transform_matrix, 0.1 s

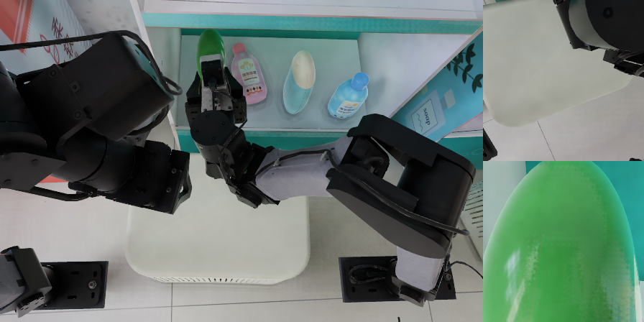R 357 22 124, 98 10 -14, 11 -99 6, 47. L 119 89 257, 3 -32 -95, -25 -92 30, 77. Camera 5 9 703, 31 -6 -95, -2 -100 5
right matrix: 0.137 0.107 0.985 0.357 0.070 -0.993 0.098 0.022 0.988 0.056 -0.144 0.124; gripper: 0.047
left matrix: 0.968 -0.251 0.025 0.119 -0.230 -0.920 -0.316 0.089 0.102 0.300 -0.948 0.257; gripper: 0.077

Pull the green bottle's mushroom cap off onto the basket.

right matrix: 0.107 0.204 0.973 0.290 0.066 -0.978 0.198 0.015 0.992 0.043 -0.118 0.159; gripper: 0.002
left matrix: 0.968 -0.251 0.026 0.119 -0.230 -0.920 -0.316 0.089 0.103 0.300 -0.948 0.257; gripper: 0.076
